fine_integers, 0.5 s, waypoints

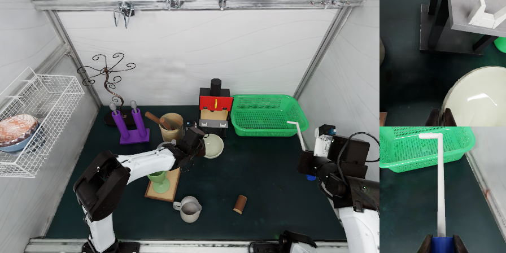R 243 -361 262, 73 -18 -66, -24 -97 0, 22. L 402 -12 105, 70 -30 -65, -14 -95 29, 6. Camera -78 14 792, 65 1 -76, 1 -100 -1
24254,-36114,26192,27570,-3305,12437,2186,40178,-1172,10525,25929,-309,11003,628

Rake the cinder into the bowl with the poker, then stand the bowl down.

24304,-30667,26060,28289,-2823,12452,0,43107,-1087,11010,26100,-140,10906,0
